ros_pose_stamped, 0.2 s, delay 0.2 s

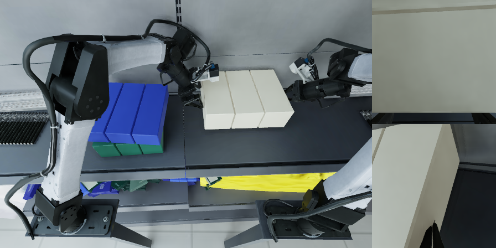R 405 -343 83, 46 52 -72, 32 -85 -41, 0. L 402 -38 90, 5 -55 -83, -100 -2 -5, 92. Camera -83 2 571, 59 1 -80, 1 -100 -1
right_pose: {position: {x: 0.4055, y: -0.3428, z: 0.0832}, orientation: {x: -0.922, y: -0.096, z: -0.277, w: 0.252}}
right_gripper: {position: 0.0000}
left_pose: {position: {x: 0.4017, y: -0.0383, z: 0.0900}, orientation: {x: 0.677, y: -0.676, z: 0.222, w: 0.188}}
left_gripper: {position: 0.0918}

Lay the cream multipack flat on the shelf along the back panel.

right_pose: {position: {x: 0.3959, y: -0.3143, z: 0.0848}, orientation: {x: -0.899, y: -0.114, z: -0.284, w: 0.314}}
left_pose: {position: {x: 0.3936, y: -0.0698, z: 0.0982}, orientation: {x: 0.641, y: -0.689, z: 0.254, w: 0.221}}
